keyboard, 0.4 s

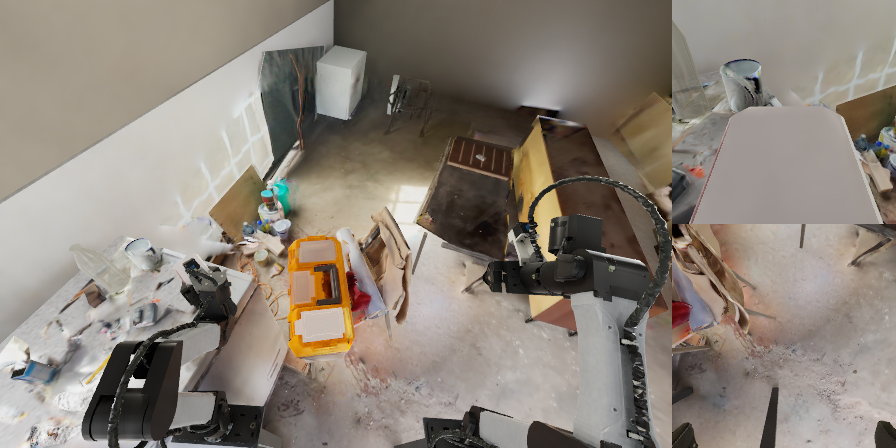R 398 547 316, 3 88 48, 100 -1 -5, 93. L -401 713 415, -70 22 68, 70 2 71, 69. Camera 865, 1 75 66, 100 -1 0

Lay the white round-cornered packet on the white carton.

L> f3 x41
